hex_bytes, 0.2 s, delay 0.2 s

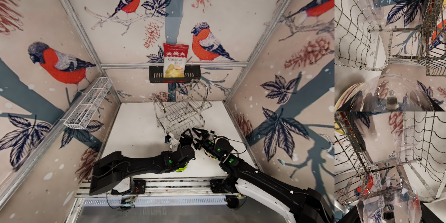R 156 584 305, -64 14 75, -7 97 -24, 72. L 117 579 294, 34 22 91, 12 -97 19, 79. Camera 797, -1 77 64, 100 1 0

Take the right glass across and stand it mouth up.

8008008007FE80B80A00080280A7FF7EA80E7DC95C
